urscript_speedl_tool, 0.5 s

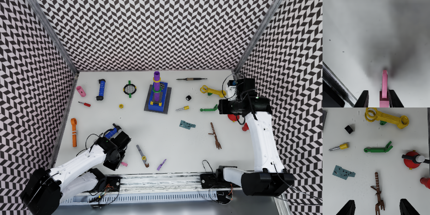R 322 697 400, -1 89 46, 100 0 4, 59. L -209 911 186, -3 100 -3, 41 4 91, 28. Camera 943, 2 87 49, 100 -2 0

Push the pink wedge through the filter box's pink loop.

speedl(in_tool([0.000, 0.000, 0.000, 0.00, 0.00, 0.00]), a=5) # right
rq_move(95) # right
speedl(in_tool([0.000, 0.001, 0.023, 0.00, 0.00, -0.01]), a=5) # left
rq_move(182) # left
